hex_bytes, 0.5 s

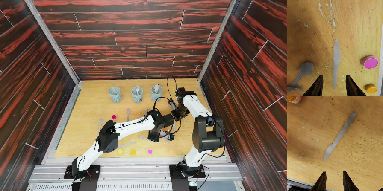R 223 783 415, 0 100 -1, 88 1 48, 28. L 56 822 302, -2 100 0, -28 -1 -96, 37. Camera 881, -1 78 62, 100 1 0

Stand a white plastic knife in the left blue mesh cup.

800800800800800800B028078319E07EB7EE84A97E
